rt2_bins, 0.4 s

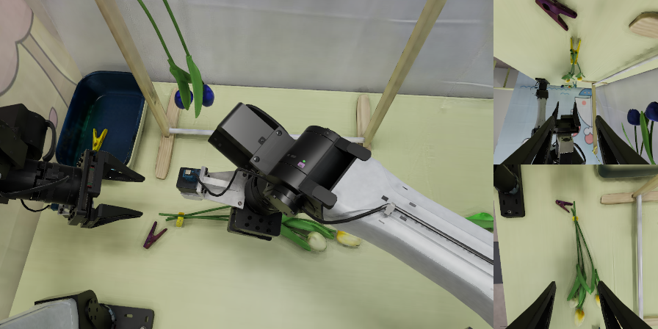R 202 53 158, 0 38 -93, 100 -5 -2, 60. L 207 228 164, 9 -78 -61, 99 15 -5, 59. Camera 60 -2 715, 36 9 -93, 10 -99 -6

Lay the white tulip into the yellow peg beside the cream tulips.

1 128 128 128 128 128 128 93 128 128 128 128 128 128 94
